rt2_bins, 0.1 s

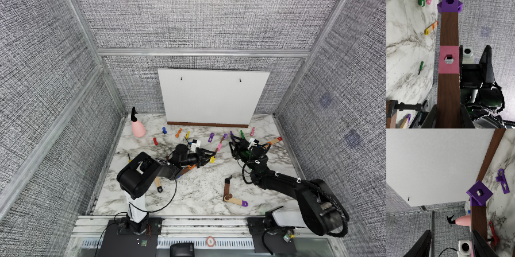R 369 -149 187, 89 45 -11, -13 0 -99, 49. L 299 -46 150, 23 -97 -10, 11 -7 99, 26. Camera -124 59 886, 64 0 -77, 0 -100 0

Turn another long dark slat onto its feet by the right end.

0 133 123 131 122 130 127 120 126 129 126 133 124 128 255
